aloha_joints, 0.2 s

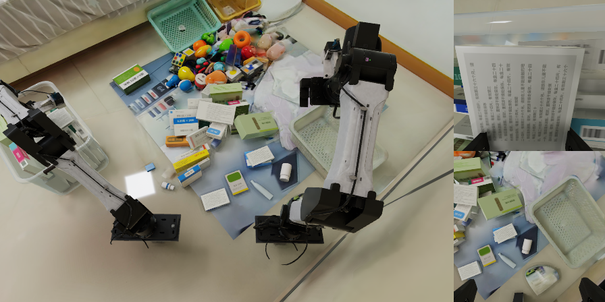R joints -13 77 98 -83 -5 -11, 277 -274 471, 48 -2 -88, -1 -100 2, 94. L joints 53 148 143 -76 13 99, 348 624 222, 25 -2 -97, -71 -68 -17, 68. Camera -165 -33 998, 47 1 -88, 2 -100 0
[0.919, 2.588, 2.491, -1.334, 0.219, 1.721, 0.72, -0.227, 1.339, 1.710, -1.453, -0.085, -0.198, 1.00]

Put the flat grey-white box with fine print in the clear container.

[0.919, 2.607, 2.502, -1.337, 0.211, 1.714, 0.29, -0.227, 1.339, 1.710, -1.453, -0.085, -0.198, 1.00]
